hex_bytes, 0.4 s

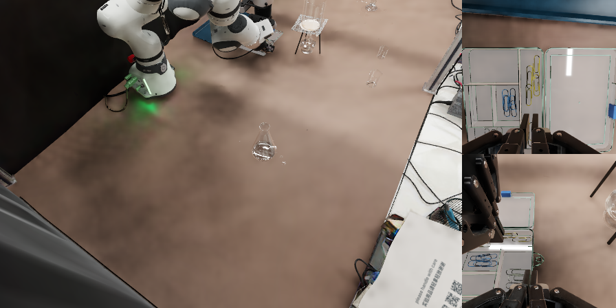R 101 876 1174, 35 76 54, 84 0 -54, 3. L 91 865 1257, 1 100 1, 55 -2 84, 7. Camera 900, -6 82 56, 100 7 0

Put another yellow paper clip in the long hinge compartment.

800800800800800800FFF8017FD7FE800800800EB4
